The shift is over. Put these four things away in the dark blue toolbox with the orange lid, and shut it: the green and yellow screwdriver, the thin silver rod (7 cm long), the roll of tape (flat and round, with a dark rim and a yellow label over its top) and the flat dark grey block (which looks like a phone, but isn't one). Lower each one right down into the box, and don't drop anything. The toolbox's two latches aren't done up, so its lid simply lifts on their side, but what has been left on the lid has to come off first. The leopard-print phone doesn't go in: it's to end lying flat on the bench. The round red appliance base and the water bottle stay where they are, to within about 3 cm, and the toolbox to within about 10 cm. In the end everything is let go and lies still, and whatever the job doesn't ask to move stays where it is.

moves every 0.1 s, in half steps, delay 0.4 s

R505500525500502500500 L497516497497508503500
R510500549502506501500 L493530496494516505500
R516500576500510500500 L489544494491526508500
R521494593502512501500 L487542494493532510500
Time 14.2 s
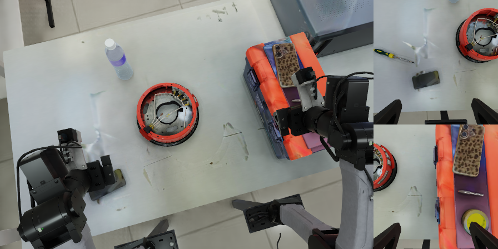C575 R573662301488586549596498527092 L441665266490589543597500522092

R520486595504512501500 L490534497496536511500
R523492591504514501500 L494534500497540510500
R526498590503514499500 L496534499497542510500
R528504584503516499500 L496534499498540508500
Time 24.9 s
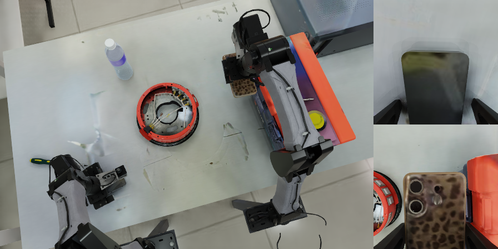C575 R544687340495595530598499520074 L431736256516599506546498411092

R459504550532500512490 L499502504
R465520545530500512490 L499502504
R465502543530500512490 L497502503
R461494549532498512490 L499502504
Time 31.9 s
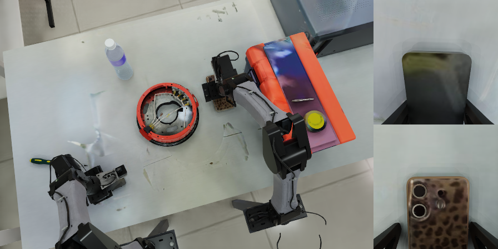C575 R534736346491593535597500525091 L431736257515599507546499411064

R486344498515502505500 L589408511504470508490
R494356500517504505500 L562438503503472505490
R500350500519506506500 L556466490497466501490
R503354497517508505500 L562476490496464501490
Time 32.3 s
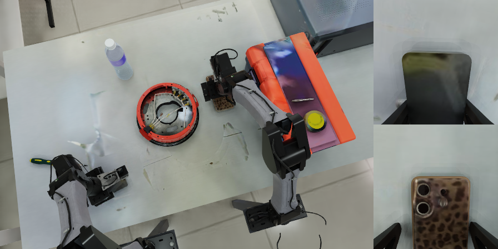C575 R533733346491594533597500526091 L435732256517599505547496412064

R508372496515510505500 L549474497499472502490
R518362485515510505500 L554470501503470503490
R532354472515510505500 L558474502505464506490
R539340468516510503500 L575476501505462506490
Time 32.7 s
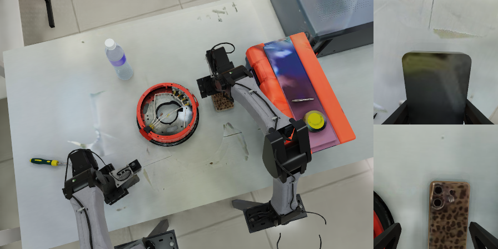C575 R528722346489593536596500529091 L447724257514599507556498417064

R534356477518510504500 L551478506507470504490
R532382485516510503500 L517480507507474504490
R542392474512510502500 L523488514506470506490
R555386461510510501500 L548492515508468507490
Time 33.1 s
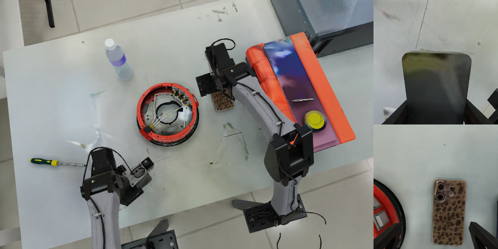C575 R528714344488592537596501529091 L459722256513599506565496424064

R563364453514510502500 L571494521511466506490
R556370463516510503500 L546488527515470505490
R550392474514510502500 L516484536518472504490
R564410470511510499500 L523486545520470504490
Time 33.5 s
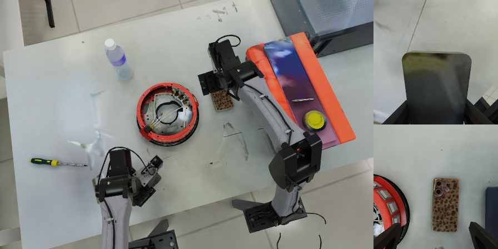C575 R529705342488592538596500529091 L467722255512599505573495432064

R580410460509510499500 L549492551519468506490
R594392448511510499500 L573496555520466504490
R583398451513508500500 L554496553518470504490
R585412445509506499500 L548496561518464502490
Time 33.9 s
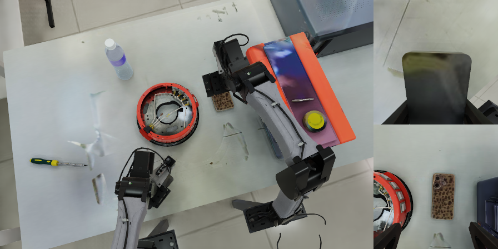C575 R532695338487591540596501529091 L476723253510599503580494440064

R589432438504504495500 L552496567520464502490
R602440432502504494500 L569496572523464501490
R581444442 L557486573525472500490
R582440440505502497500 L548486578528472496490
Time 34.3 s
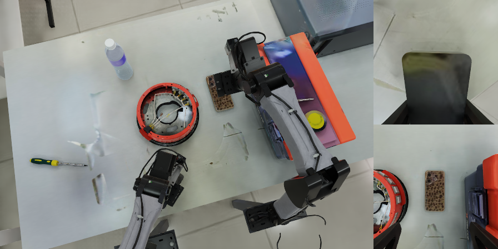C575 R540686334488589543597500526091 L485725253508600503586495449064

R583442438 L547492578528472496490
R598446430501502498500 L552502573526474498490
R578450439 L545494569524480497490
R573452435503500499500 L536492570527484496490
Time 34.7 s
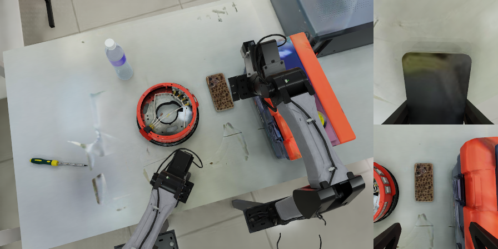C575 R550683329492590543597497525091 L493729254504600502592497460064

R576460432 L532492571527488494490
R591462424501500498500 L531500567527492496490
R573460435 L527498561522494497490
R565460435503498499500 L523500553520496498490
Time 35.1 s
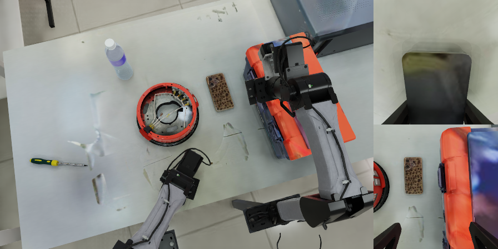C575 R561679325494590542597495523091 L497734256502600502595499469064

R568466431501498498500 L518502548518498497490
R583468424 L518504543516500497490
R566468433 L514502540515500499490
R558468430503496499500 L512500535513500500490
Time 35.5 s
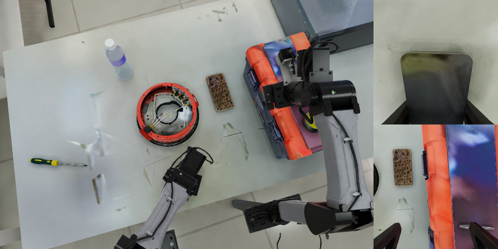C575 R573677320496591541597494523091 L500735259502600507596500473064

R553470433500494500500 L510498535513500500490
R558474430 L510498535513500500490
R548474435 L510498535513500500490
R531474441502496501500 L510498535513500500490
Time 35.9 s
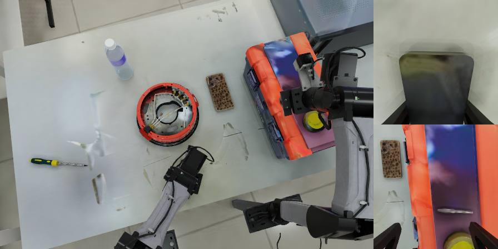C575 R584676315498592539597493522091 L500736260503600508597499474064

R523474442 L510498535513500500490
R522476444501498503500 L511498533513500500490
R519476447 L511498533513500500490
R512476449 L509498530511500499490
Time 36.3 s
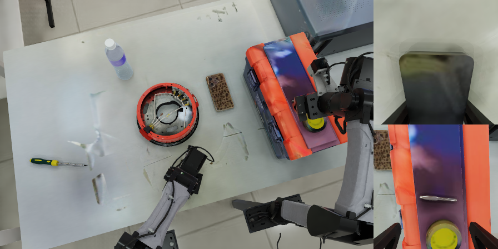C575 R594677311498593536597493522091 L500736260503600508597500474064

R506476454504500501500 L508498528511500499490
R506480454501500503500 L508498528511500499490
R506484454 L509498526511500499490
R506486454499502504500 L509498526511500499490
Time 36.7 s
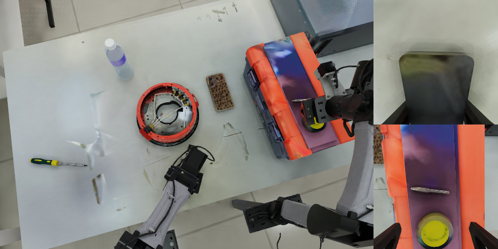C575 R598677309498594535597494524091 L501736261503600509597500474064

R503486459 L507498525511500499490
R498484461 L507498525511500499490
R495482463 L509498526511500499490
R494482465 L507498525511500499490
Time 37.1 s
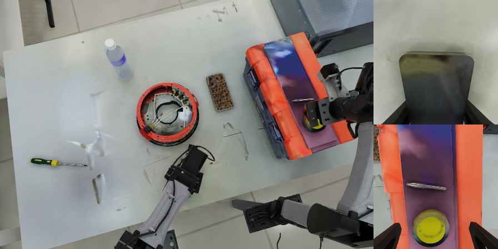C575 R600677307497594534597494524091 L501736261503600509597500474064

R496482465 L506498527511500499490
R496482465 L509498526511500499490
R496482465 L508498528511500499490
R496482465 L507498525511500499490
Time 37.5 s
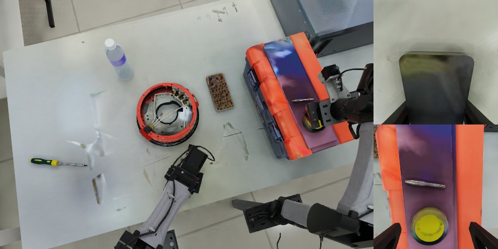C575 R601678306497594533597494525091 L501736261503600509597500474064

R496482465 L507498525511500499490
R495482469 L509498526511500499490
R493482477 L507498525511500499490
R494488486 L508498528511500499490
R497498495 L507498525511500499490
L507498525511500499490
L507498525511500499490
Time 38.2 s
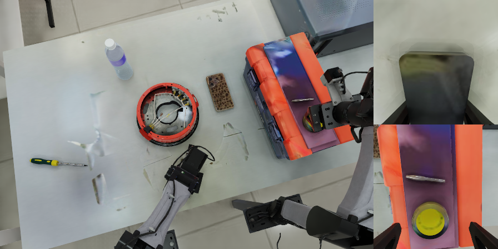C575 R601676303497594533597495524091 L501736261503600509597500474064

R501502503 L509498526511500499490
R501502503 L507498525511500499490
R501502503 L509498526511500499490
R501502503 L509498526511500499490
R501502503 L507498525511500499490
L507498525511500499490
L509498526511500499490
L509498526511500499490
R503520497494500500500 L507498525511500499490
R505538491489502503500 L506498527511500499490
R504536493489502503500 L507498525511500499490
R507534498493502502500 L509498526511500499490
R507530504496500499500 L507498525511500499490
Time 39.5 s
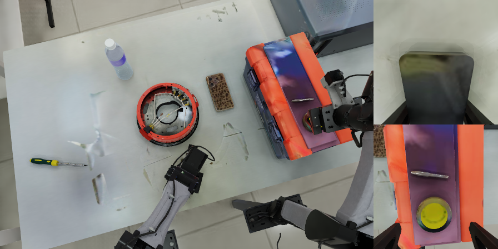C575 R600675302496594534597496524091 L501736261503600509597500474064

R509534505496500499500 L506498527511500499490
R509522511 L507498525511500499490
R512516516503500497500 L507498525511500499490
R512514516 L507498525511500499490
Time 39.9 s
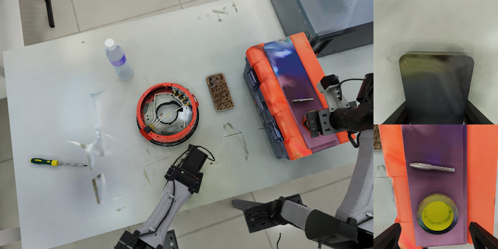C575 R599681299494596527597500523091 L501736261503600509597500474064

R512516516 L507498525511500499490
R510516514503500497500 L507498525511500499490
R510514514 L509498526511500499490
R510512516503500497500 L506498527511500499490
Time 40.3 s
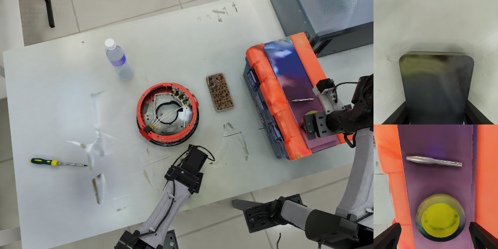C575 R599685298492597524597502523091 L501736261503600509597500474064

R510508514 L507498525511500499490
R510504514 L509498526511500499490
R510504514 L507498525511500499490
R508504513 L507498525511500499490
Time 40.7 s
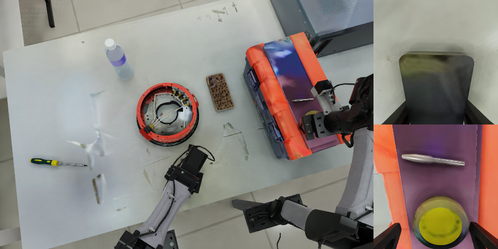C575 R599688298492597523597503523091 L501736261503600509597500474064

R508502513 L507498525511500499490
R508502513 L508498528511500499490
R508502513 L507498525511500499490
R508502513 L507498525511500499490
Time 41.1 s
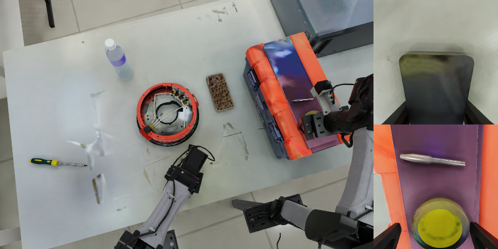C575 R599688298492597523597503523091 L501736261503600509597500474064

R508502513 L507498525511500499490
R509502511 L507498525511500499490
R508502509 L507498525511500499490
R507504504 L507498525511500499490
R505504504 L507498525511500499490
R506504502 L509498526511500499490
R504504501 L507498525511500499490
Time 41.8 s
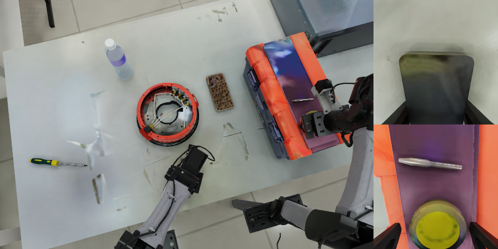C575 R600688300493597525597501523091 L501736261503600509597500474064

R504504501 L509498526511500499490
R504504501 L507498525511500499490
R504504501 L507498525511500499490
R504504501 L507498525511500499490
R504504501 L507498525511500499490
R504502501 L507498525511500499490
L509498526511500499490
L507498525511500499490
L507498525511500499490
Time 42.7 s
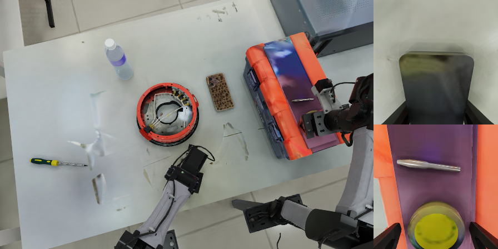C575 R600688300493597525597501523091 L501736261503600509597500474064

L507498525511500499490
R503500499501500498460 L507498525511500499524
R503500499501500498460 L507498525511500499524
R500500500501500498460 L507498525511500499521
R500498500500500500460 L503500518508500501500
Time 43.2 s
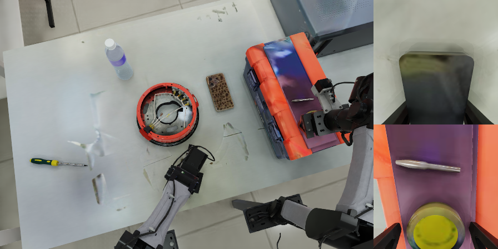C575 R600689300493597524597501523091 L501736261503600509597500474064

R500498500500500500460 L501500515506500500500
R500498500500500500460 L502500513
R500468500509500497490 L501468511
R498436499516500495490 L499436510
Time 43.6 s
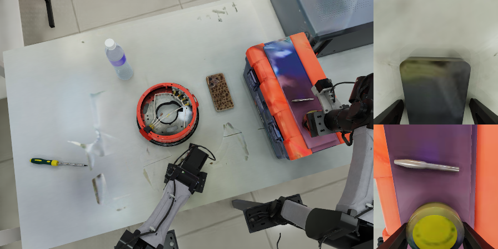C575 R600689300493597524597501523066 L502736263503599511596500474086

R463410490523500493490 L483398514504484499500
R428390477527500494490 L462368513503470499500
R399410462520502498490 L437376505500462500491
R393436455511504504490 L419398497497460501491
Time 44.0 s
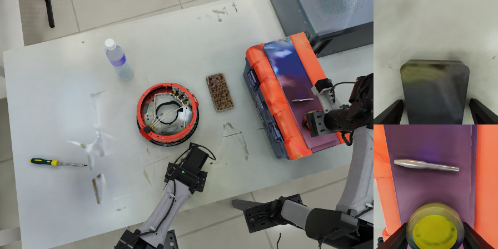C575 R600688300493597525597501523066 L502736264503599512596500474086

R405464457503510505490 L412424487495462503495
R437478467499512504490 L433444481492474504500
R440492464499514504490 L435444488497474501493
R437502459499514504490 L430444495502472501493
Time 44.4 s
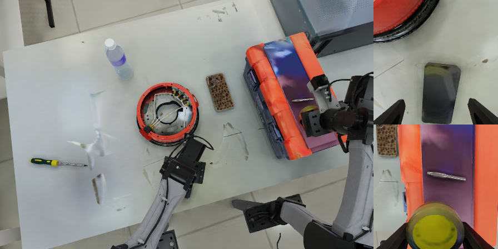C575 R590677300495593536596494528066 L499721269504599517599498486081

R422510454497510503490 L418444495504468499500
R443508463499512504490 L432448495504474499500
R451518468499514504490 L435454494504476501492
R453530468499514504490 L430460497504476501492
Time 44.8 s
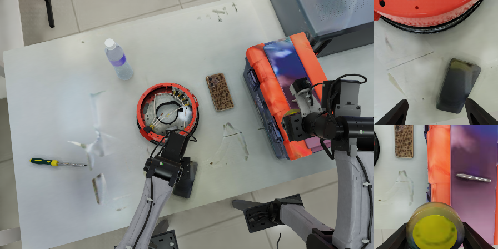C575 R578676297494594535596496528066 L488717269500599513600500502073

R439538468499510502490 L417462497504472501500
R454522481505512504490 L434462496504478501500
R467530492507514504490 L439464495504480501493
R476544497510514503490 L436468496503480503493
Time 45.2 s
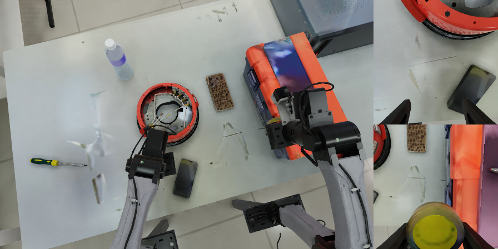C575 R567680291493595530596498529066 L477714271498599513598500518066

R473560493508510502490 L422472496503474503500
R475542498509508505490 L434474496501480503500
R479540508513508506490 L436478496501482503500
R482546511515508507490 L433482500499480502500
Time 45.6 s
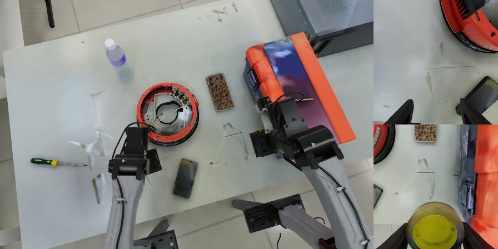C575 R560688287494597525596499528066 L466713271496599513594500533059

R479564506511506506490 L420484500499476504500
R481546507511506506490 L435482500501480504500
R481544513513504506490 L435482500501480504500
R482550515513504506490 L427484504503478503500
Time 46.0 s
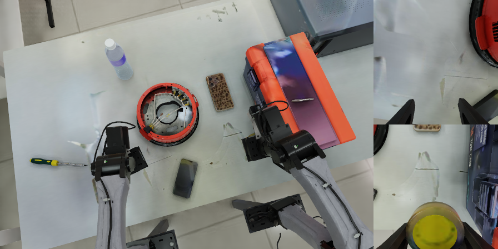C575 R557700285495597523596499527066 L455712272493599513588500547058

R484570512510504503490 L415484509503472503500
R484546510510504503490 L436484505503480503500
R482540515510504503490 L437482507505480506500
R486542519511504506490 L428482509505476506500
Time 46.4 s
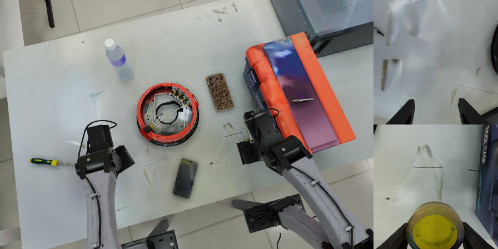C575 R556711284495597522596499526066 L445713272491599510581501558058

R488556513507504504490 L412484512506470506500
R491556510506504502490 L400488510506464506500
R488546513507504504490 L402488511506464508500
R486536517509504505490 L403486513506464508500
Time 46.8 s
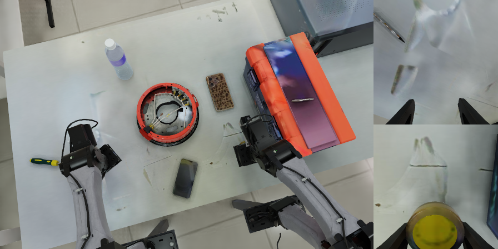C575 R555721283494597522596500526066 L434715272490599507573502568058

R487530515509504505490 L401486513508464509500
R488524513507504504490 L400486510508462509500
R490520512507504504490 L403486507506462508500
R491512510508504502490 L403488509506462508500
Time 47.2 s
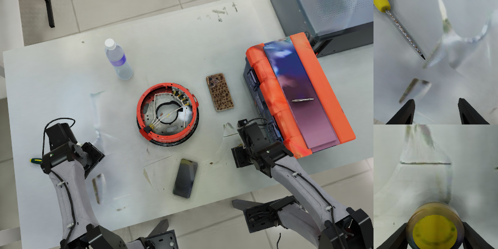C575 R555730283495598521596499526066 L420717273488599505560503580058

R491504508506504502490 L403490507506464506500
R492500506506504502490 L405490503506462506500
R493500502 L403492501505462506500
R496500501 L410492501505464506500
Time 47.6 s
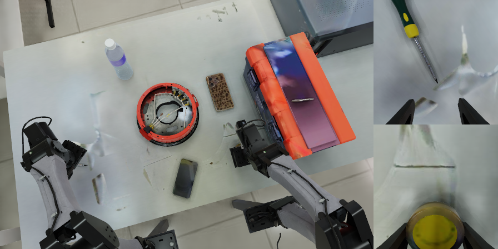C575 R554735284494597522596500526066 L406718275485599504543503590058

R496500501 L420492500503466505500
R496500499 L446490493501474504500
R496500499 L457490489497482501500
L464490487496490499500
